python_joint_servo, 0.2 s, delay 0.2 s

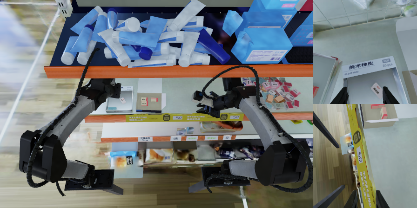R joints 5 77 62 -57 -35 -70, 268 -189 109, 19 60 -78, 98 -20 9, 27. L joints -18 84 62 -26 -7 -4, 390 202 114, 68 -10 -72, -18 -98 -3, 48. Camera -111 25 824, 49 -3 -87, -3 -100 1
right.servo_j([0.080, 1.350, 1.081, -1.002, -0.618, -1.221])
right.gripper.move(0.027)
left.servo_j([-0.321, 1.460, 1.085, -0.445, -0.114, -0.075])
left.gripper.move(0.048)

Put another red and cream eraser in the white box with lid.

left.servo_j([-0.092, 1.458, 1.079, -0.461, 0.063, 0.176])
